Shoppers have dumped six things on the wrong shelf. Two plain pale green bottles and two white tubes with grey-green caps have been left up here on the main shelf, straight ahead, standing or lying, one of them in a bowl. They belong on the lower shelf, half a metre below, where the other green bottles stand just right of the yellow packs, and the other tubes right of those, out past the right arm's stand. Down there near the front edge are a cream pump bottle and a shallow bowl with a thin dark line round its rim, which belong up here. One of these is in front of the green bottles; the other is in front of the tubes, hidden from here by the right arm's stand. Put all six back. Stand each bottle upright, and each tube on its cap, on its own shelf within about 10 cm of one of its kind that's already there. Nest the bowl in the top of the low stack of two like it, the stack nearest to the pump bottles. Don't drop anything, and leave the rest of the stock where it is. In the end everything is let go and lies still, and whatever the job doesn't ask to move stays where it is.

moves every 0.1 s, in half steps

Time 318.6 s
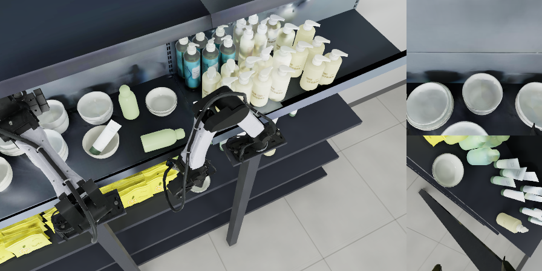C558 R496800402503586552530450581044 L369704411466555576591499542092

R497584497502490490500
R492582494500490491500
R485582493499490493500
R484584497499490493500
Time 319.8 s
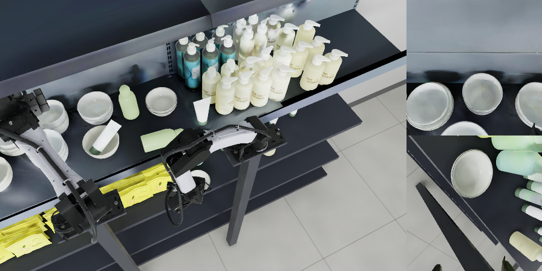C558 R494844404505587550513450586044 L369704411466555576591499542092

R494588517498492495500
R495586520496492494500
R497586521498492495500
R497584521498492495500
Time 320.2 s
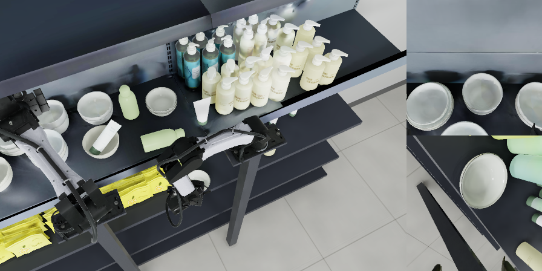C558 R493858407505588548509452587044 L369704411466555576591499542092

R500558515499494497500
R501550518499494497500
R497548516
R498550519
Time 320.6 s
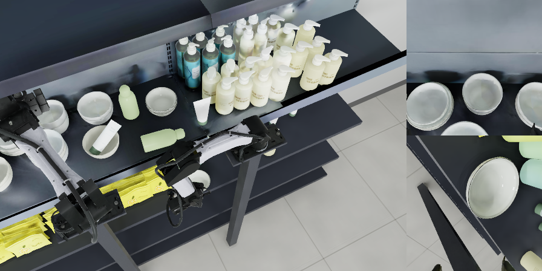C558 R493866408504588547507453588044 L369704411466555576591499542092

R502542519
R501534516
R498530514
R498526514
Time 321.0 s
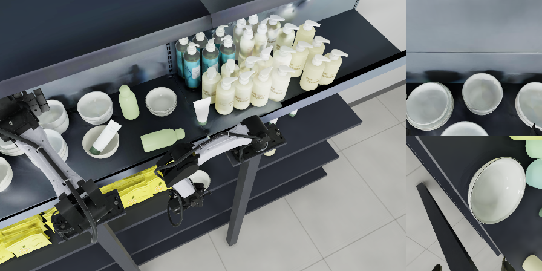C558 R494871410505588547506453588044 L369704411466555576591499542092

R500524515
R500524515
R500524515
R500522515
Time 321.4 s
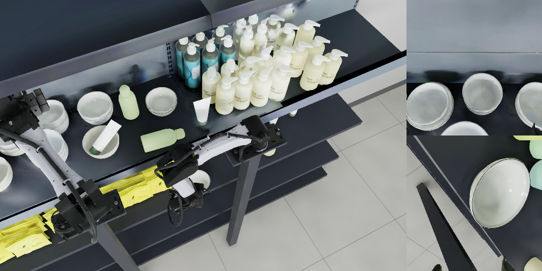C558 R494874411505588546506453588044 L369704411466555576591499542092

R500516515
R499512513
R498508510
R498508510
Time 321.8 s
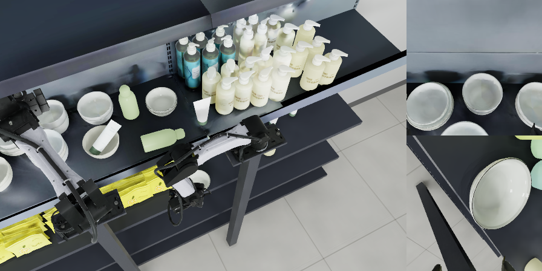C558 R494875411505589546506453588044 L369704411466555576591499542092

R498508510
R498508510
R498508510
R498508510
R500506509
R499502506
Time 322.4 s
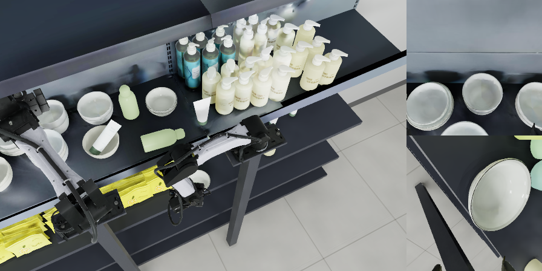C558 R494876412505588547506453588044 L369704411466555576591499542092

R498502504
R498502504
hold
hold
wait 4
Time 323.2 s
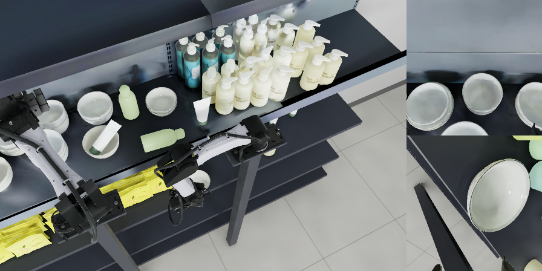C558 R494876412505588547506452588044 L369704411466555576591499542092

hold
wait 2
R498520508
R497538516
R500558529
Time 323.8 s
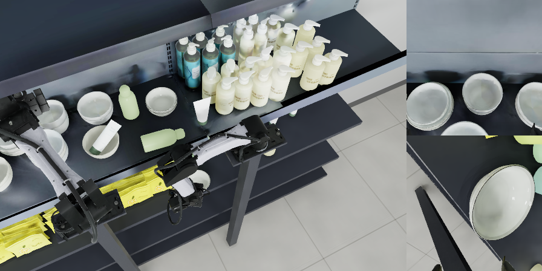C558 R493880414504588547507453588044 L369704411466555576591499542092

R503562532
R502546525
R500536520
R495530515
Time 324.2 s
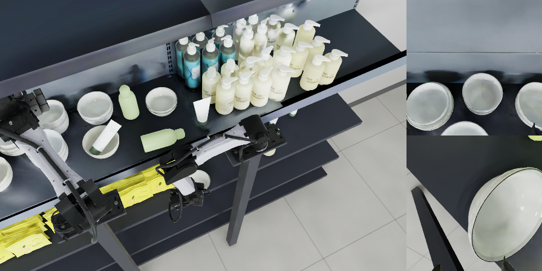C558 R493889419505588547507452588044 L369704411466555576591499542092

R495530515
R501526516
R502518510
R499514506
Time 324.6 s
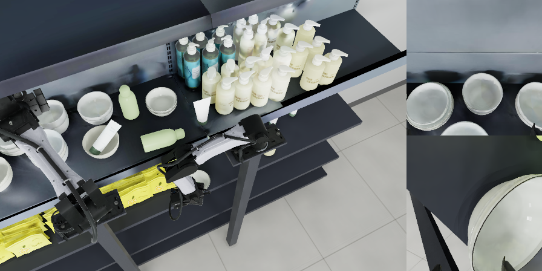C558 R494893421505588547506452588044 L369704411466555576591499542092

R498512505
R497514507
R500514509
R501514507
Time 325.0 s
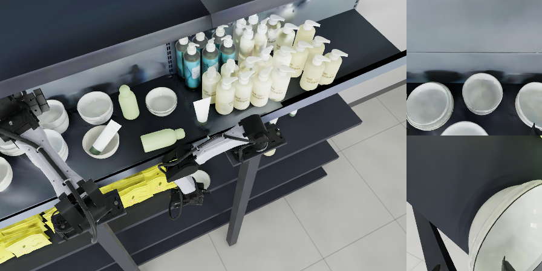C558 R494896422505588547506452588044 L369704411466555576591499542092

R499510506
R498506504
hold
R496500498
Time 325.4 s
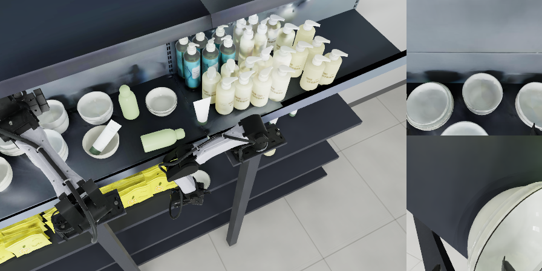C558 R494897423505588547506452588044 L369704411466555576591499542092

hold
hold
hold
R499500497498498499460
R499500497498498499460
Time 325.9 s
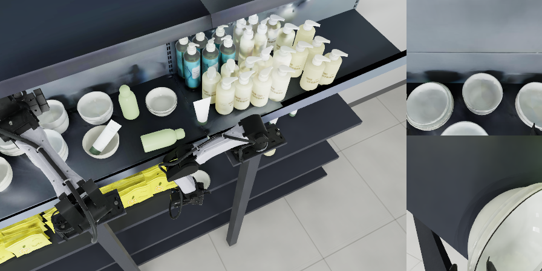C558 R494897423505588547506452588020 L369704411466555576591499542092

R499500497500500500480
hold
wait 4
R498482495
R501466494
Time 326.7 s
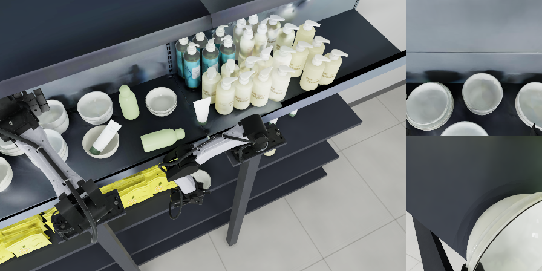C558 R494897423504588547505452588004 L369704411466555576591499542092

R501432487502502501497
R490402482
R465376462505502509497
R451362444504502511497
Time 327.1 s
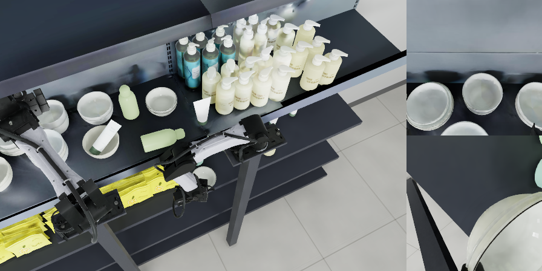C558 R498883421509587548504451587004 L369704411466555576591499542092

R446354431502504510497
R455354431502508510497
R463356432503510508497
R466356434503510508497
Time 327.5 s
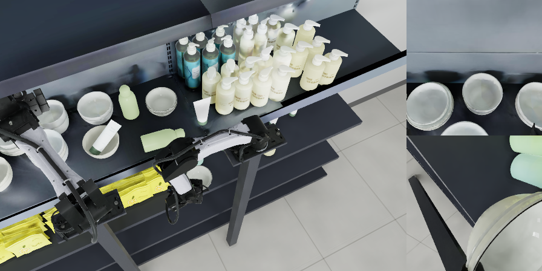C558 R493861410510586550504449586004 L369704411466555576591499542092

R469356433500508509497
R467356432499508511497
R473354435499506511497
R475354434498506510497
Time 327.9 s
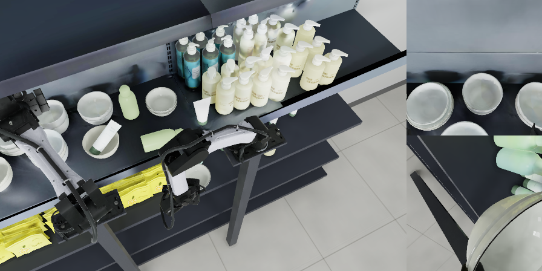C558 R491838401512585551506448585004 L369704411466555576591499542092

R483352437498504510497
R486352439498504510497
R493350444496504509497
R493350444495504511497
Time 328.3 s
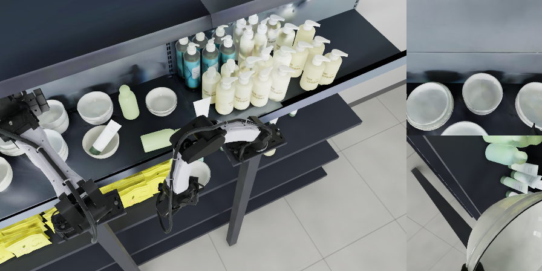C558 R491815393513584552506447584004 L369704411466555576591499542092

R490350445492502512497
R486348445492502514497
R485346451492500514497
R487344461492498514497
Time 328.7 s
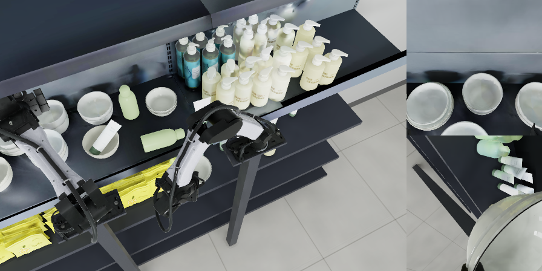C558 R491792387513585552507447585004 L369704411466555576591499542092

R484344477492496514497
R482342492492496514497
R472348518493494515497
R463352538495490515497
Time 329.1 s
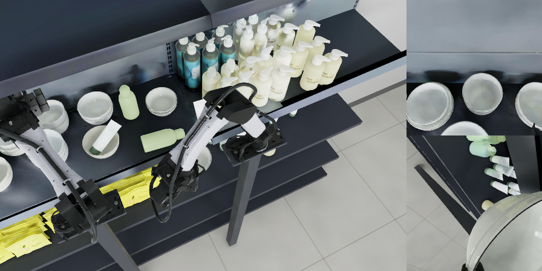C558 R490768386511586550507449586004 L369704411466555576591499542092

R450364565498486514497
R441370585500484513497
R440396589501482512497
R444416584502480510497
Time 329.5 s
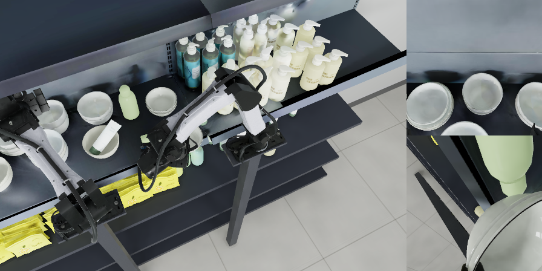C558 R482753398507587549508451587004 L369704411466555576591499542092

R450436580503478508497
R452444581502478505497
R451446583501480507497
R448448584503480508497
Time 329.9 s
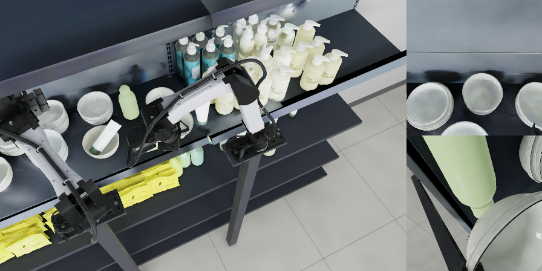C558 R476749408506588548504452588004 L369704411466555576591499542092

R455450585505480509497
R456450586505482509497
R463450591506482507497
R465450592505484509497
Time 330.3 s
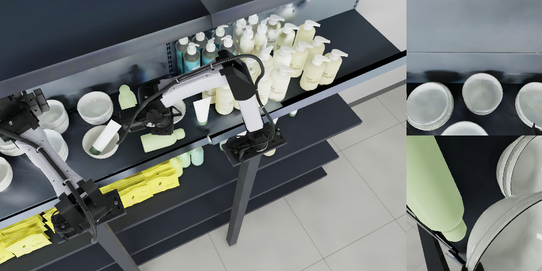C558 R469748422504588547500453588004 L369704411466555576591499542092

R470454594506484507497
R473456593507484508497
R475460594507484508497
R477466593507484508497
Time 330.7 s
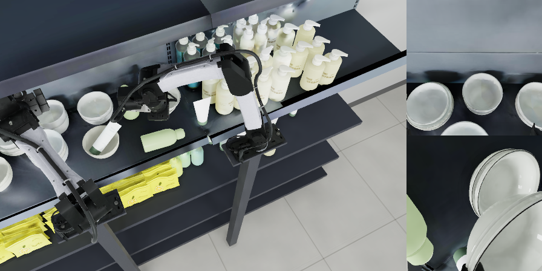C558 R464748436502589545498455589004 L369704411466555576591499542092

R482484587508484506497
R487502577509486504497
R500526553507486499497
R511536534507490494497
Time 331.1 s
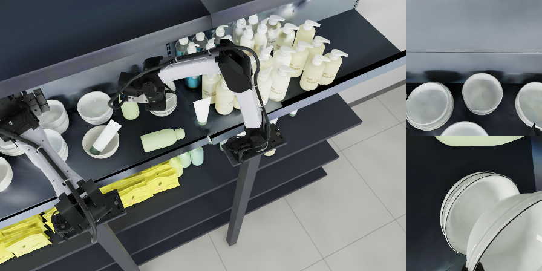C558 R460752446496589546497454589004 L369704411466555576591499542092

R513534519505492494497
R511530514504494495497
R512528512504496495497
R513526510505498494497
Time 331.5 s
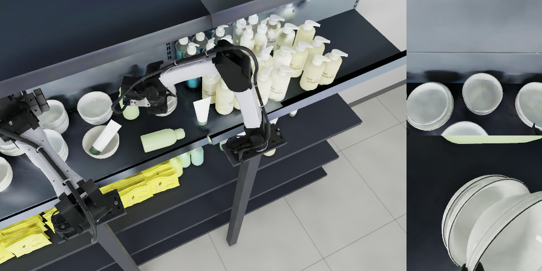C558 R461757447496589546494454589003 L369704411466555576591499542092

R514522508504498495497
R509514509504498495497
R509512509503498497497
R509512509
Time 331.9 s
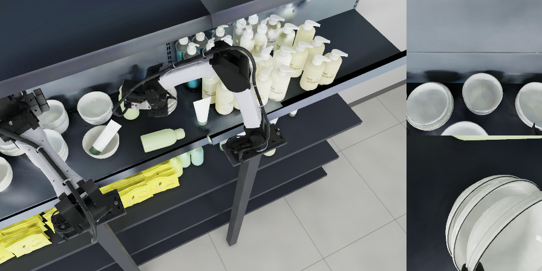C558 R461761447497589546494454589003 L369704411466555576591499542092

R510514507
R512514508504498495497
R510510507504498495497
R508506506
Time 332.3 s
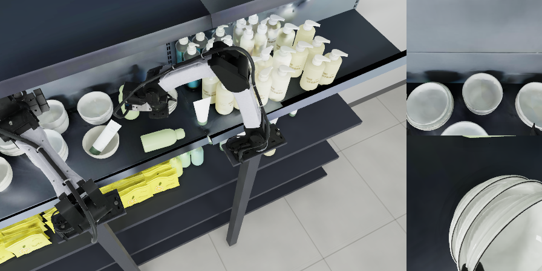C558 R461763447498589546493454589003 L369704411466555576591499542092

R507500508
R506498507
R506498507
R506498507
R506498507
R506498507
R506498507
R506496507
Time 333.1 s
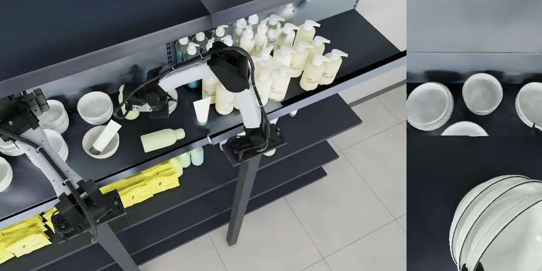C558 R462763447498589546493454588003 L369704411466555576591499542092

R506496507
R505496504
R505496504
R503496503
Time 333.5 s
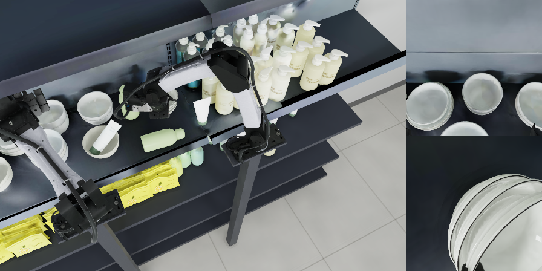C558 R462763448499588547492453588003 L369704411466555576591499542092

R498500499500500500497
R492506494498500499497
R492506494
R491506496
R493506497497500501514
R493506497497500501514
R494504495496500500510
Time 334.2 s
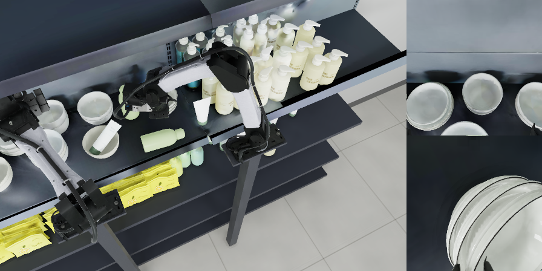C558 R461763448498588548492453588016 L369704411466555576591499542092

R494504493
R494504493
R494504493
R495480482
R496454474
R496416461498502505500
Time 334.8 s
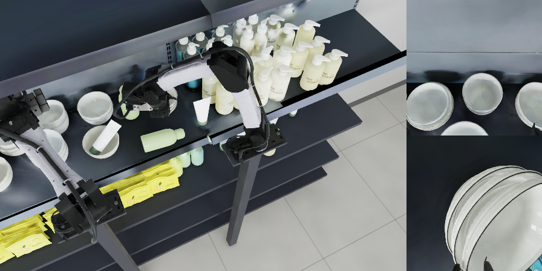C558 R463761448502588547490453588016 L369704411466555576591499542092

R493388444499504513500
R506388443502516529500
R522396453503530547500
R543414469504540553517
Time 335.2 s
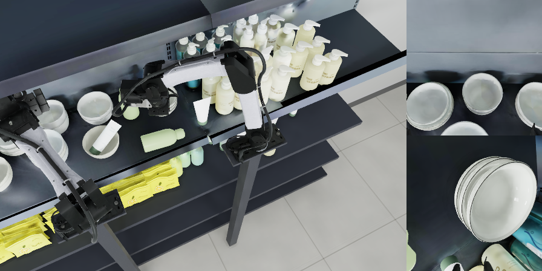C558 R465745439496588548500452588020 L369704411466555576591499542092

R559438476504544548517
R567460482503544546523
R567470484503544546516
R564470490503542547523
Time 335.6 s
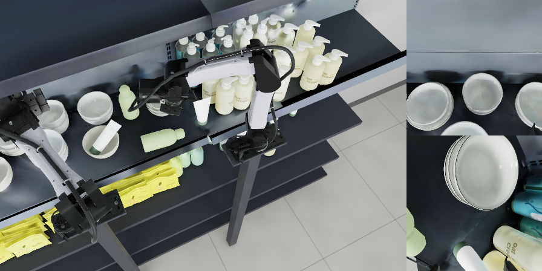C558 R474740436488585551523453585047 L369704411466555576591499542092

R561470493504542550516
R562474495502542549523
R562478495501542551517
R560480499501542551508
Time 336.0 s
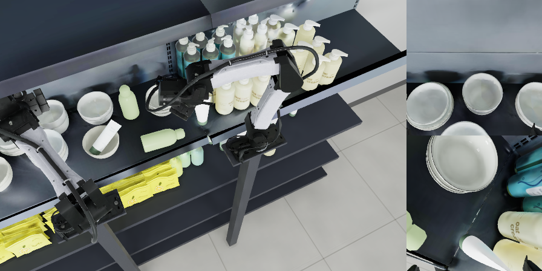C558 R485736435478580556551461577079 L369704411466555576591499542092

R561482501501540551500
R559488505500540553500
R559494510501538551500
R542498508500530538500
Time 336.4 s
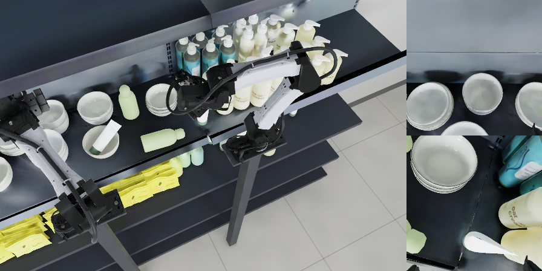C558 R493734435470575559569474568079 L369704411466555576591499542092

R537502510500526533500
R535508510500522529500
R535508510500520529500
R531504510501518527500
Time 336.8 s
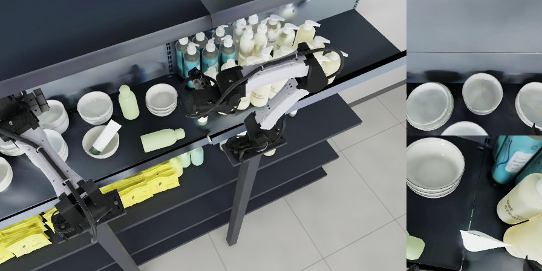C558 R498735436466570562578485560079 L369704411466555576591499542092

R526504510501516522500
R524504509502514521500
R524504509502512519500
R524504509501512518500
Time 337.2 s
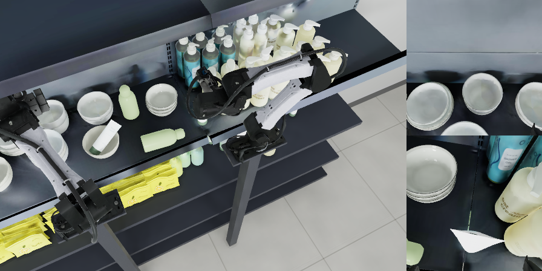C558 R502736436463566565583493555079 L369704411466555576591499542092

R523502508501512518500
R516502507500508513500
R511502505502506510500
R507502503502504505500
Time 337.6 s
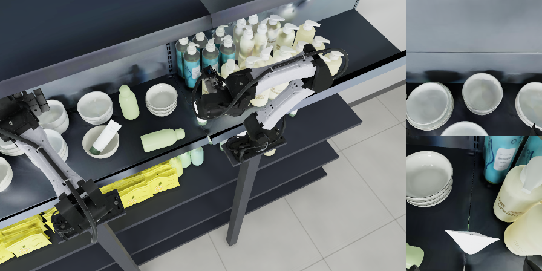C558 R503735437461565566586498552079 L369704411466555576591499542092

R507504503
R505504502
R507504503
R507504503
R507504503
R507504503
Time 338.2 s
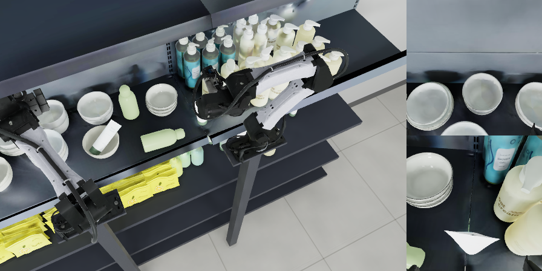C558 R504735437461564566586499551079 L369704411466555576591499542092

R505504502
R505502502
hold
hold
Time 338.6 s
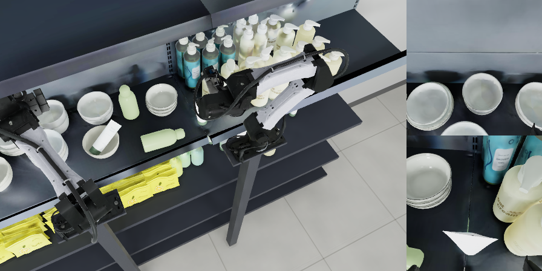C558 R504735437461564567586500551079 L369704411466555576591499542092

hold
hold
hold
hold
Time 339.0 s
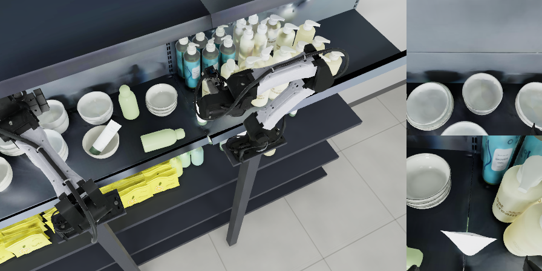C558 R504736438461563567586500551079 L369704411466555576591499542092

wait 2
R492518507506500505500
R487534514516500509500
R486546522522500510500
R487542525526500510500
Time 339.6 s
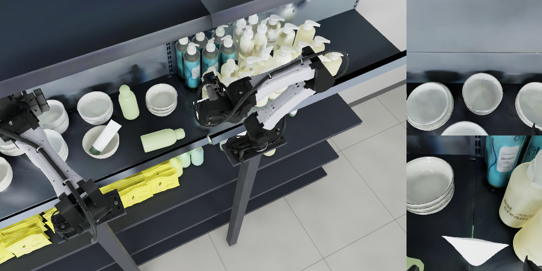C558 R501743439456557570586504550079 L369704411466555576591499542092

R491532524526500505500
R495524524523502502500
R494516522522502501500
R497514521518502499500
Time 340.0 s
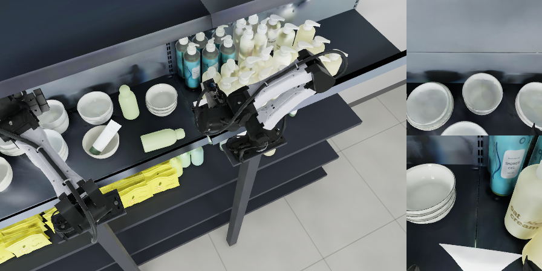C558 R499748441453547575586505551079 L369704411466555576591499542092

R500514520516502499500
R501510516512502497500
R500510515511502496500
R498510514510502498500
